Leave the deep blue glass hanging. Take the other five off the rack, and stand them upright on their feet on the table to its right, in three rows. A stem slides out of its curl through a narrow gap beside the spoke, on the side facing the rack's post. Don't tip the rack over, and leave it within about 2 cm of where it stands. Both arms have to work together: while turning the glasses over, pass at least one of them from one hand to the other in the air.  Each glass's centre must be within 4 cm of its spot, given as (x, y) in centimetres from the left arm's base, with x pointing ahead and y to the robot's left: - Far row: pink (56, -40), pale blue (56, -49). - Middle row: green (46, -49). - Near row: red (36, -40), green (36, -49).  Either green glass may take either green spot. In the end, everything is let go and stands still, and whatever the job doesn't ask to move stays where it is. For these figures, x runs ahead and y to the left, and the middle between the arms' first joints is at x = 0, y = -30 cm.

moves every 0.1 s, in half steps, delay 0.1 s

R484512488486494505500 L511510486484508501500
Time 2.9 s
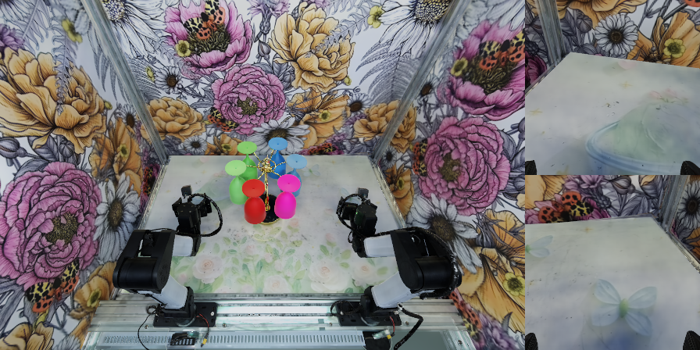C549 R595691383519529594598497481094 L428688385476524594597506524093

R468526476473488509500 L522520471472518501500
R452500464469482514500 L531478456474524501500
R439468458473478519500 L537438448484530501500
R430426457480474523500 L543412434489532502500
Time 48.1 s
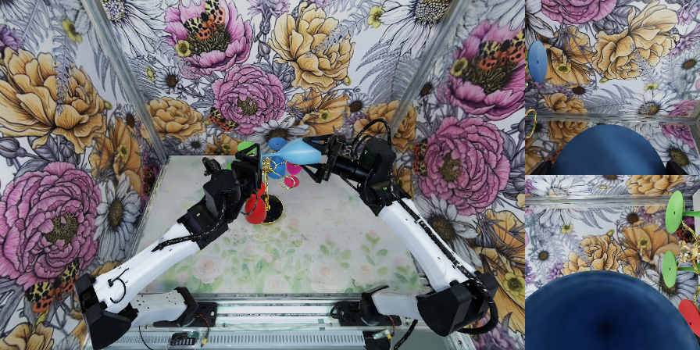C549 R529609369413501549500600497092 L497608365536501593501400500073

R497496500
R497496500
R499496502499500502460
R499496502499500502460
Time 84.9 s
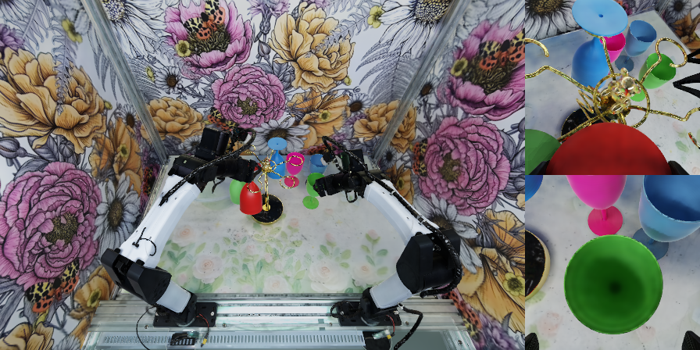C549 R559669386470578555592507540092 L490632375554562557581482444074

R450454450485504539500 L469510449
R448448446486506542500 L467510437492498497490
R444444445484504543500 L468508430489494492490
R442440444486504545500 L465496428489486484490
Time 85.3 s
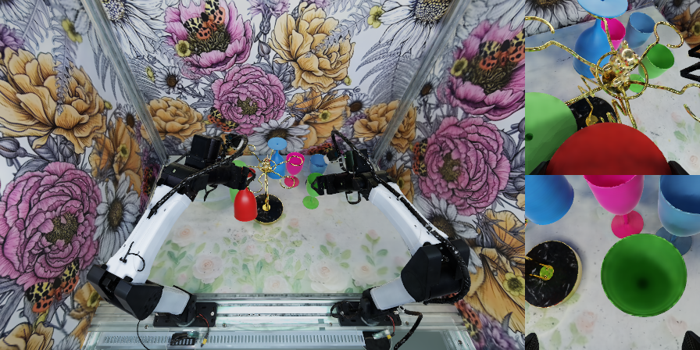C549 R555662381459574554591525534092 L486632368554562557581481444074

R444438445486504545500 L463484426490478477490
R446436446486502545500 L463468436490470467490
R447434447486502545500 L466460449490466460490
R450434447485500546500 L476460459490464457490
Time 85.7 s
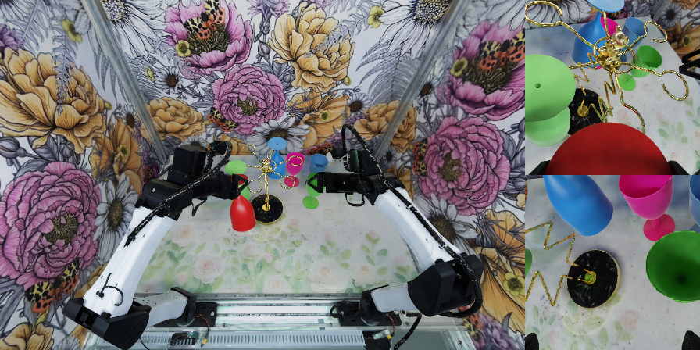C549 R549652375447566554585544529092 L480627357555557561583472452074

R450434447485500546500 L487462467490466454490
R452434448486500545500 L495460481492464454490
R453436449486498545500 L496456489495464451490
R457436454486498545500 L499462494498466453490
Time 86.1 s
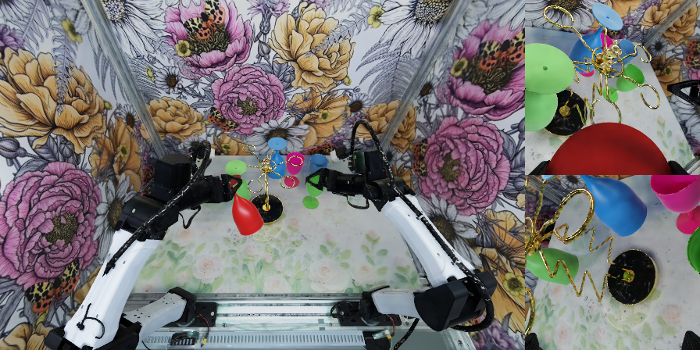C549 R544643368437556553575562523092 L478620350556548568581453466074

R460436457486498545500 L499466494498470456490
R463436459487498543500 L503468500500470454490
R465436461489498544500 L500464507500466450490
R468434463489498544500 L496464515500462447490
